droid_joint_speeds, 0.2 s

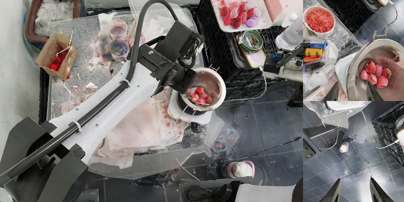R joints -30 95 99 -96 0 -91, 240 -367 231, -1 1 -100, 88 -48 -2, 44. L joints -43 118 94 -37 16 -6, 344 -147 117, 17 -52 -84, -68 -68 28, 42. Camera 118 1 682, 28 -8 -96, -10 -99 5

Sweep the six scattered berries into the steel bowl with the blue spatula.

[0.00, 0.00, 0.00, 0.00, 0.00, 0.00, 0.50, 0.09, -0.41, 0.09, -0.53, 0.05, 0.08, 0.54]
